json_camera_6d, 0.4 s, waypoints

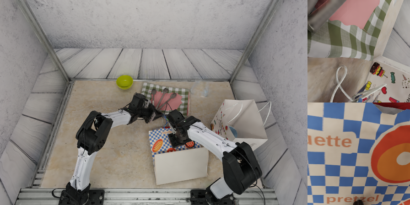R 122 207 917, -6 47 88, 94 -26 20, 0. L 41 71 1034, 85 12 52, 43 -74 -53, 4. Camera 959, 1 -57 -82
{"right": {"position": [0.122, 0.207, 0.917], "rotation": [-0.323, -0.843, 0.431, 0.944, -0.260, 0.201], "gripper": 0.000}, "left": {"position": [0.041, 0.071, 1.034], "rotation": [-0.320, -0.667, 0.673, 0.425, -0.736, -0.526], "gripper": 0.004}}

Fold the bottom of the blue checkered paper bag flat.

{"right": {"position": [0.121, 0.226, 0.953], "rotation": [-0.323, -0.855, 0.405, 0.944, -0.262, 0.200], "gripper": 0.000}, "left": {"position": [0.043, 0.068, 1.025], "rotation": [-0.312, -0.675, 0.668, 0.418, -0.729, -0.542], "gripper": 0.000}}
